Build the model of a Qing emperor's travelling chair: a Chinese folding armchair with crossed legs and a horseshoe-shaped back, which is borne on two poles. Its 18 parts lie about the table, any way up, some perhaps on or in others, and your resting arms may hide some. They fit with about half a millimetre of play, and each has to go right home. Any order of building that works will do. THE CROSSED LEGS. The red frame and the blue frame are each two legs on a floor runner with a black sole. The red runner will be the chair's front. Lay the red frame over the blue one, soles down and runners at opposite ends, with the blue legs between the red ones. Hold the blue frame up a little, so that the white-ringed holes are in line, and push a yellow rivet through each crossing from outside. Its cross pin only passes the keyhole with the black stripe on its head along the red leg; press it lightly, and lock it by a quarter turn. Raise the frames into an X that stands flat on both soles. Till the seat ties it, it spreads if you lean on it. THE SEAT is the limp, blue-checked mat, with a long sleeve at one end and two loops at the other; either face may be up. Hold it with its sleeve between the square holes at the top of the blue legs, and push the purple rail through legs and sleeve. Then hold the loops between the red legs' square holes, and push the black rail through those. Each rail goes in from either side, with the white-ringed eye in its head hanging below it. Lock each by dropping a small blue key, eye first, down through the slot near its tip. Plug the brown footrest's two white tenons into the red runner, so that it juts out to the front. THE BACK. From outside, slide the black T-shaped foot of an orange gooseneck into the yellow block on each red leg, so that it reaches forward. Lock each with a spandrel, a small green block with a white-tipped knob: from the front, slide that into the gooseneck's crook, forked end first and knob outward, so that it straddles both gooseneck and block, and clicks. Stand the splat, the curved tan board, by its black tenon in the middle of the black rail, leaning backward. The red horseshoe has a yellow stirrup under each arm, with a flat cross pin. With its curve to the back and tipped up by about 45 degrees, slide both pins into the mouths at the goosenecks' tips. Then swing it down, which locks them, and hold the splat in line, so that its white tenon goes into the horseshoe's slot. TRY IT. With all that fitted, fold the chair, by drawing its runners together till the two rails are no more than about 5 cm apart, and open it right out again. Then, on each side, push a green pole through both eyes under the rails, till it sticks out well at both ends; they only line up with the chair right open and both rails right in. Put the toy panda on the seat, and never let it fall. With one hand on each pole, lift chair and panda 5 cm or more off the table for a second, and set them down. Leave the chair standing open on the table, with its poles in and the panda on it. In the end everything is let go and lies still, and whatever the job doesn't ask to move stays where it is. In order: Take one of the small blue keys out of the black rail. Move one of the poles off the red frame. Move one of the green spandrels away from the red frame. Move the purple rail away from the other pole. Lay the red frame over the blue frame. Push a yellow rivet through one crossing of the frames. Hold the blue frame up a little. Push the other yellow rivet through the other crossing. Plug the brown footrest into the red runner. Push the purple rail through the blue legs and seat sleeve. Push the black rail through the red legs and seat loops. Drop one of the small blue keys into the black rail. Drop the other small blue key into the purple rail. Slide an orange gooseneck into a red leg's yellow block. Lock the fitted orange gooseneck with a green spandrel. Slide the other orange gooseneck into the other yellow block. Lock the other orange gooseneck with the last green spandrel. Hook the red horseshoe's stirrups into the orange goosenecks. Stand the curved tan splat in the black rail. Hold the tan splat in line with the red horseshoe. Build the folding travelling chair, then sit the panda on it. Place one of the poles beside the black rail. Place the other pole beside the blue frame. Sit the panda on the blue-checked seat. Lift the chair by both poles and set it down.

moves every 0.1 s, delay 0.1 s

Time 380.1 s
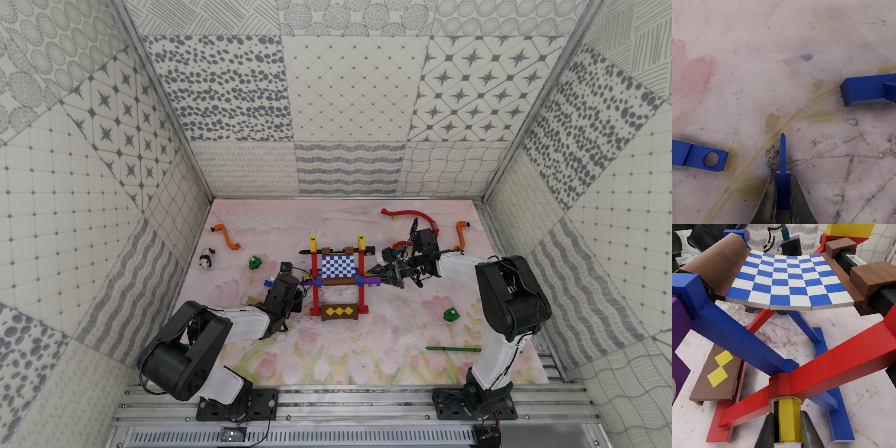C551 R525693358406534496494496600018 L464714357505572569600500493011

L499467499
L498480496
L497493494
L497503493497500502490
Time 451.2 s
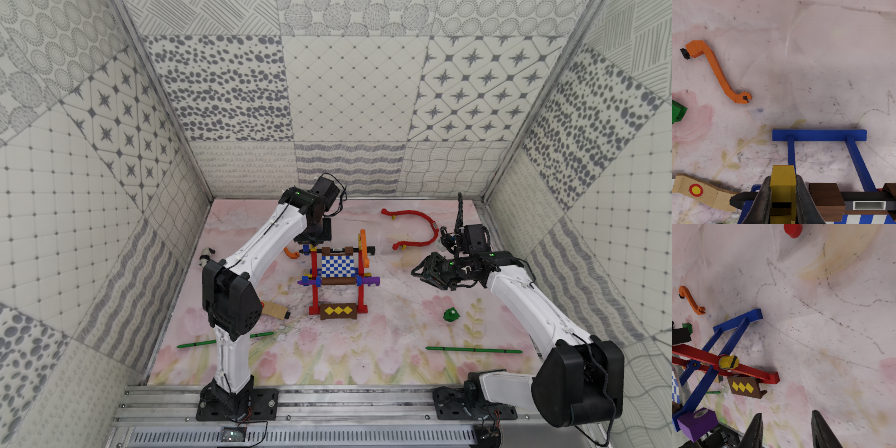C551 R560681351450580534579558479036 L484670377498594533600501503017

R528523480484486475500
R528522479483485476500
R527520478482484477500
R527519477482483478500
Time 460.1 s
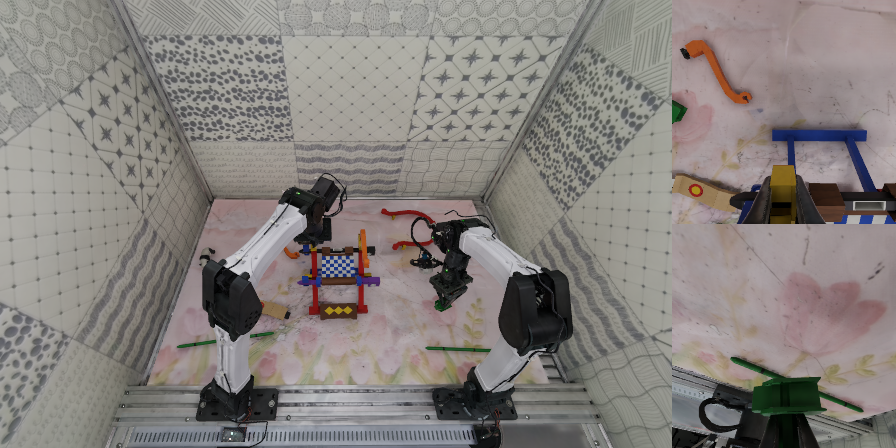C551 R579693334501595469588514546014 L484670377498594533600501503017

R462487504515487523490
R461487505516486523490
R461487505516486523490
R461486506517485522490
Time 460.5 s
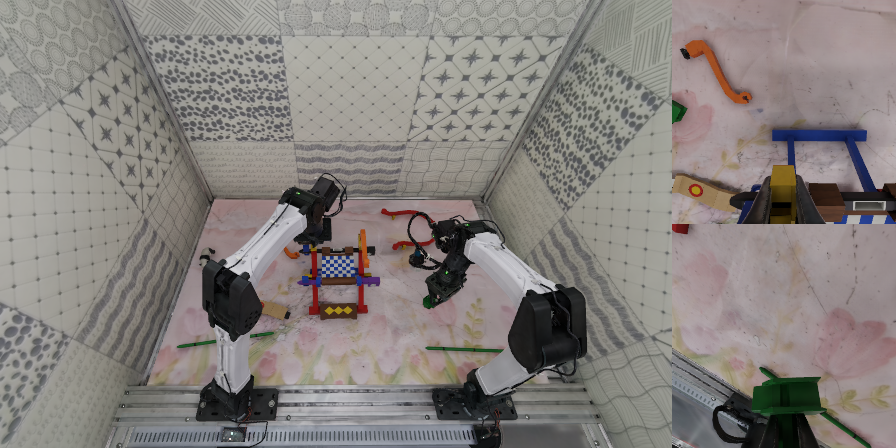C551 R569688334482597481577526558014 L484670377498594533600501503017

R461485507517485522490
R461485507517485522490
R461484507518485523490
R461484507518484523490
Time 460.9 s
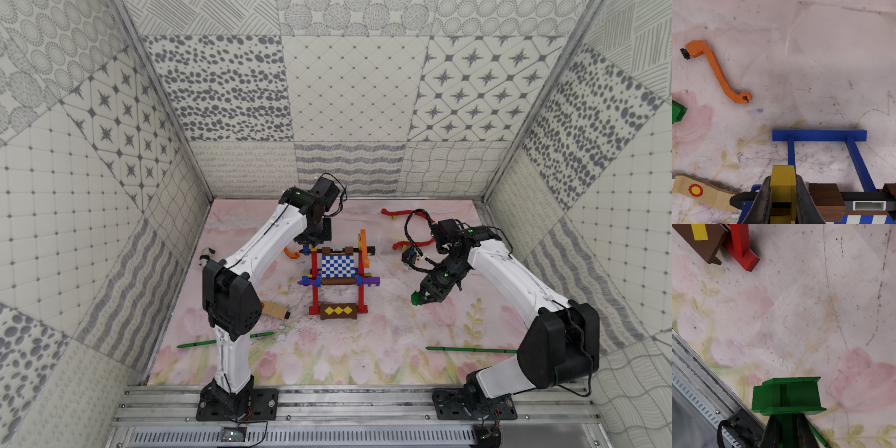C551 R560683334466594490564530571014 L484670377498594533600501503017

R461482507519483523490
R461481508519483523490
R461481507519483523490
R461481507519483523490
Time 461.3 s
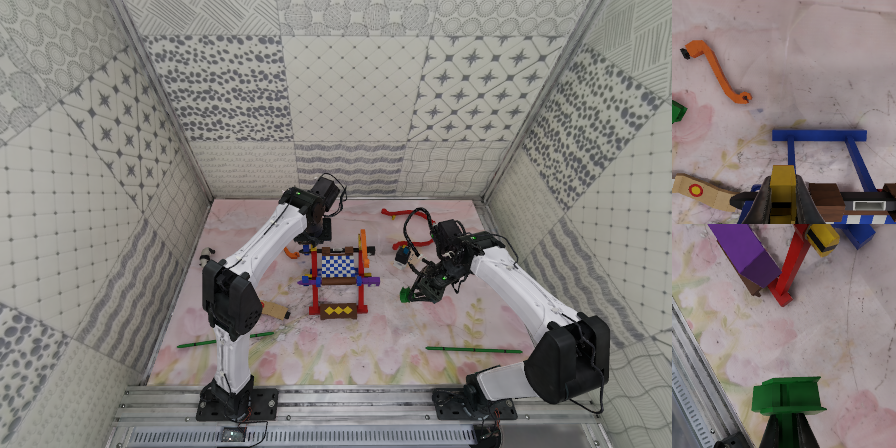C551 R551679334451587496548531582014 L484670377498594533600501503017

R461480507520482522490
R461478507520482523490
R461477507521482523490
R462476506521482523490
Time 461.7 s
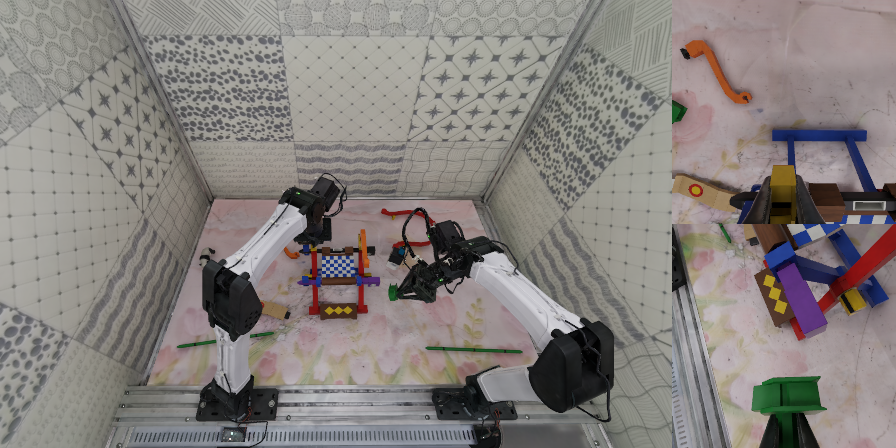C551 R542676334437578498531527591014 L484670377498594533600501503017

R462476505521482523490
R462475504522482523490
R471479504518486518490
R473479504517487517490
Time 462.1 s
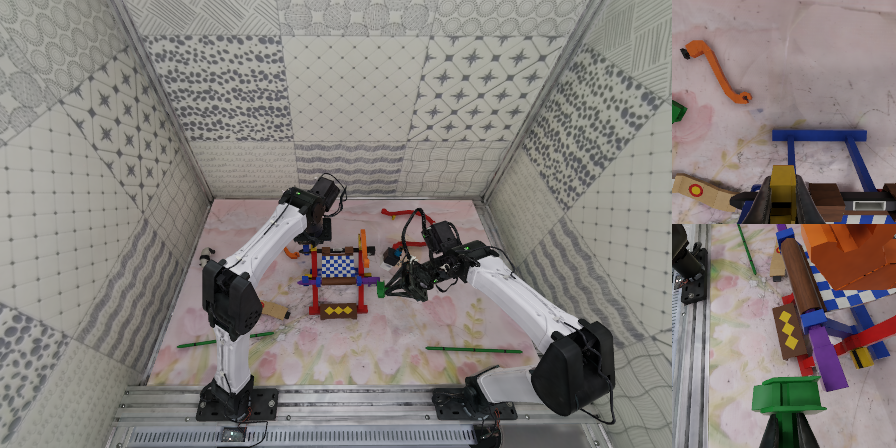C551 R534672335426567498514518597014 L484670377498594533600501503017

R475478505517488517490
R475480504516487517490
R480484503513490513490
R484487506511492511490
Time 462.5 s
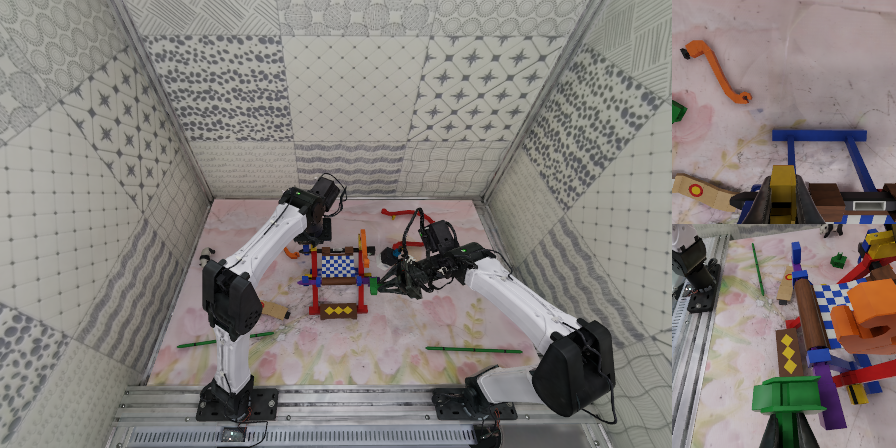C551 R529668336419559498504509600014 L484670377498594533600501503017

R487491508508494508490
R489492511507495507490
R490492512507495507490
R490488514508496507490
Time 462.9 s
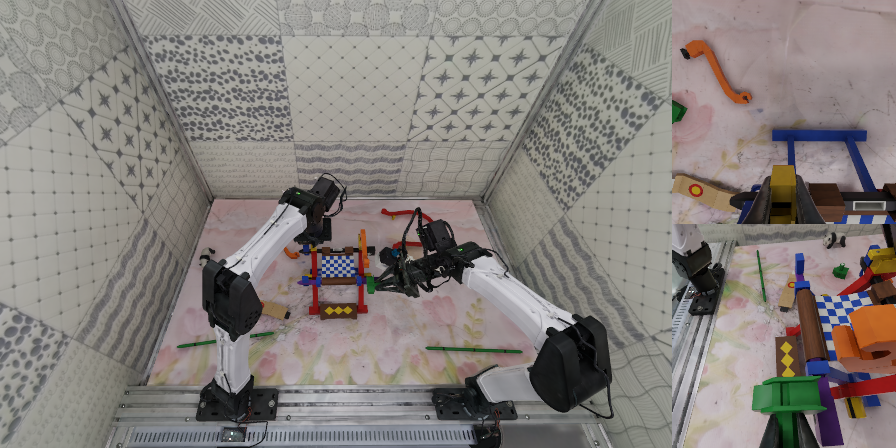C551 R527669337417556496500507600014 L484670377498594533600501503017

R490486515508496507490
R491486513508496507490
R492488510508497507490
R493489507507497506490
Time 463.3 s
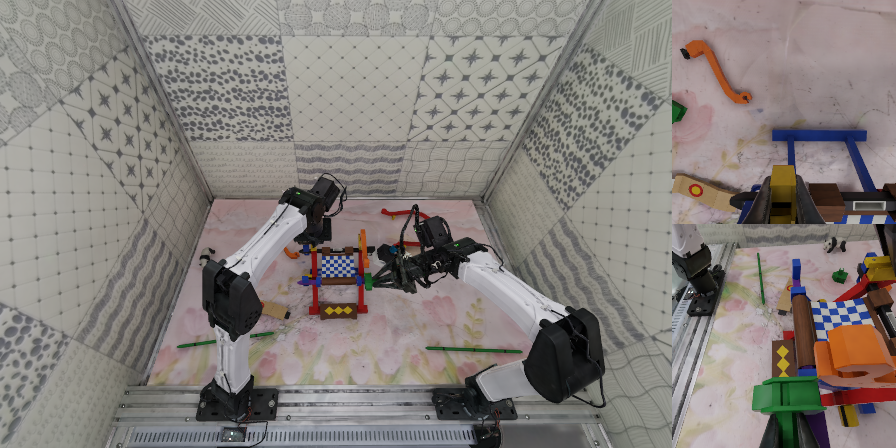C551 R526668339417555495498506600014 L484670377498594533600501503017

R494489506507497506490
R494490506506497506490
R494490506506498506490
R494491506506498505490
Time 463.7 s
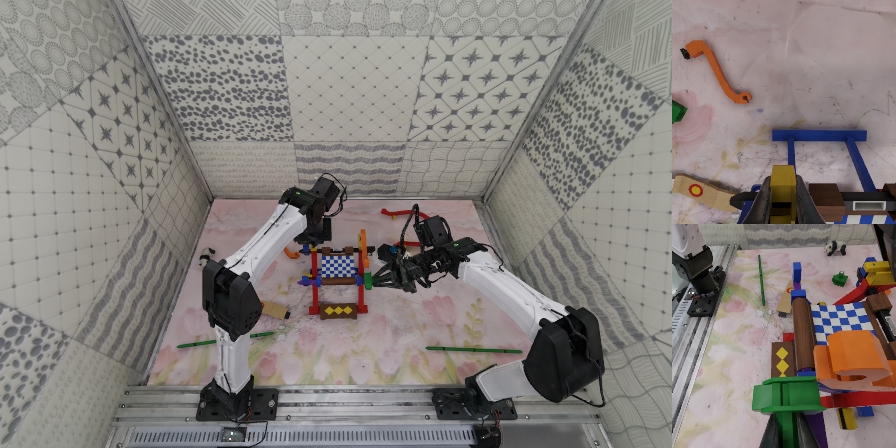C551 R525667339416554495497504600014 L484670377498594533600501503017

R496493505505499503490
R498496503503499502490
R499498501
hold
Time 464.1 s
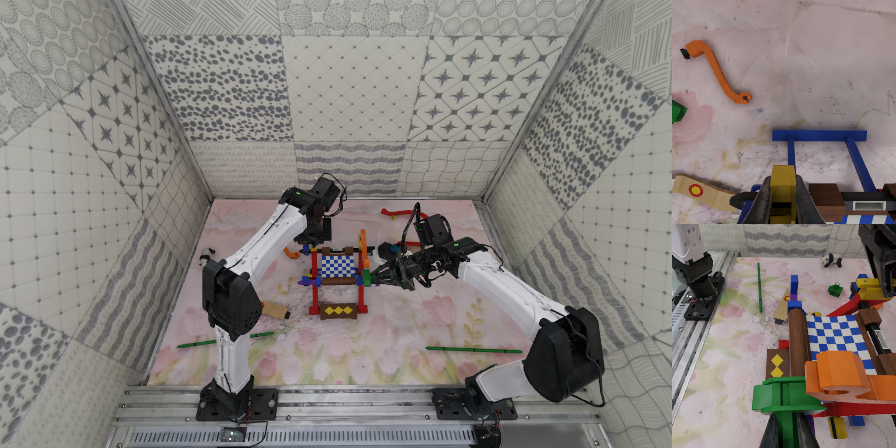C551 R524666340414551496495500600014 L484670377498594533600501503017

hold
hold
hold
R500501503500503500490
R499501506500505500490
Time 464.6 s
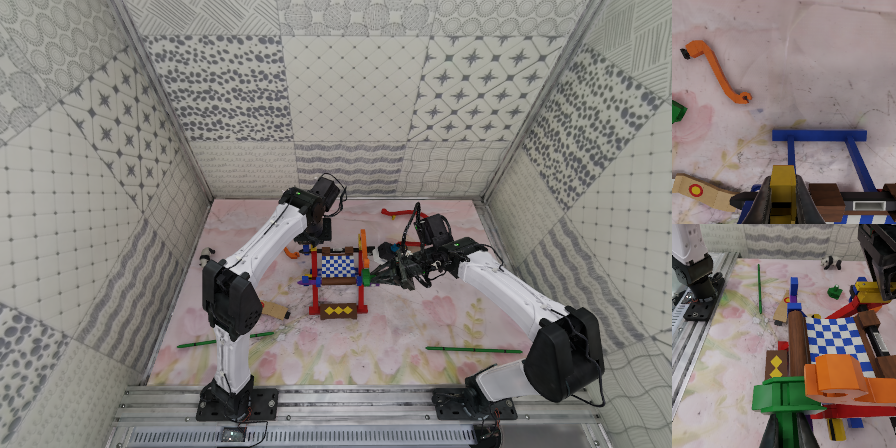C551 R524665341414551496495499600014 L484670377498594533600501503017

R499501506500505500490
R500503503500504499490
R502505501499503499490
R503506499499503498490
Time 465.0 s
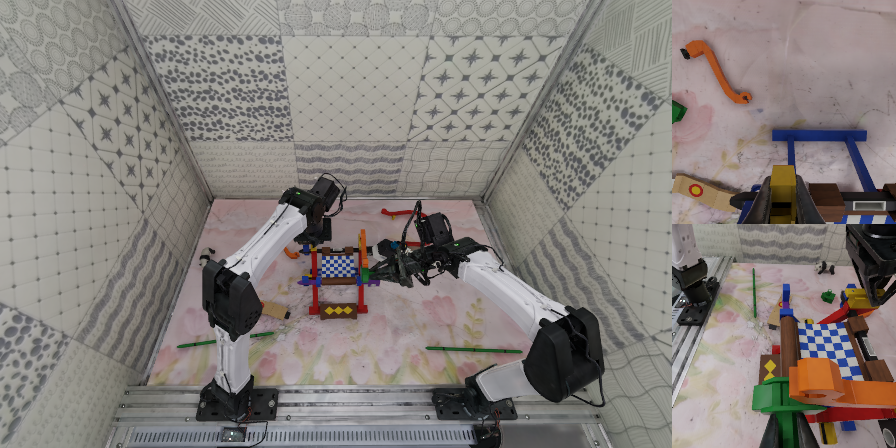C551 R523664343413549499497497600014 L484670377498594533600501503017

R503507499498503498490
R503507498498503498490
R503505498499502498490
R502502499
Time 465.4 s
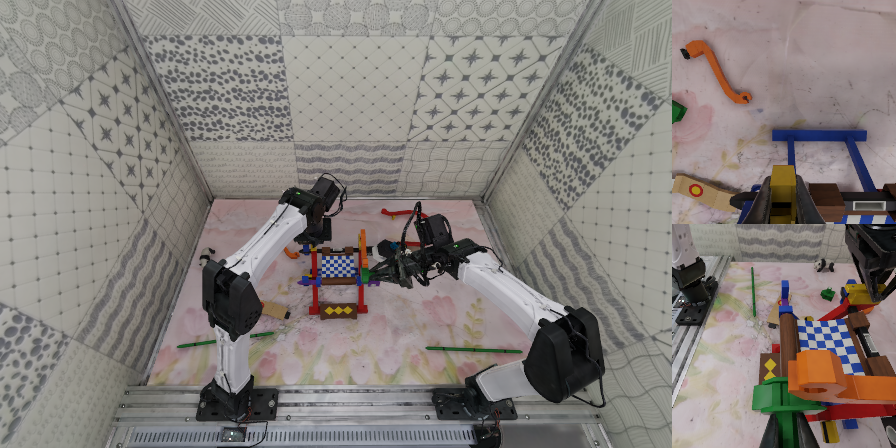C551 R523666342413550499498498600014 L484670377498594533600501503017

hold
hold
hold
hold
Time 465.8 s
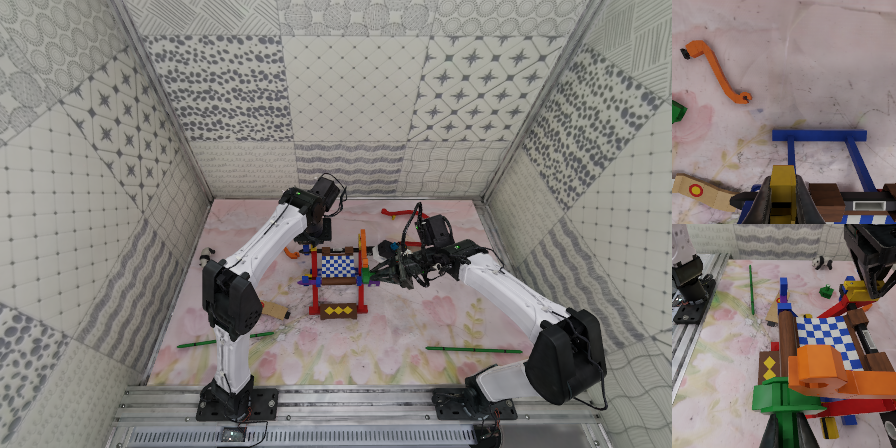C551 R524666342414550500499498600014 L484670377498594533600501503017

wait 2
R500500501
R500500503
R500500504
R499500505
R499500507
R499499510
R499499513
R499498514
R499498511
